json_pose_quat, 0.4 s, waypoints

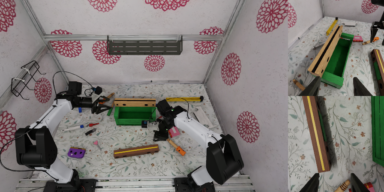R 228 -111 122, -2 41 -91, 100 -7 -6, 53. L 374 150 228, 24 -87 -43, -96 -27 1, 57. Camera -117 -51 881, 64 0 -77, -1 -100 -1
{"right": {"position": [0.228, -0.111, 0.122], "rotation": [0.162, -0.718, -0.663, -0.134], "gripper": 0.053}, "left": {"position": [0.374, 0.150, 0.228], "rotation": [0.326, 0.676, -0.508, 0.422], "gripper": 0.057}}

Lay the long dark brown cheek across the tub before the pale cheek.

{"right": {"position": [0.203, -0.104, 0.112], "rotation": [0.130, -0.664, -0.724, -0.132], "gripper": 0.054}, "left": {"position": [0.373, 0.151, 0.236], "rotation": [0.322, 0.673, -0.507, 0.432], "gripper": 0.058}}
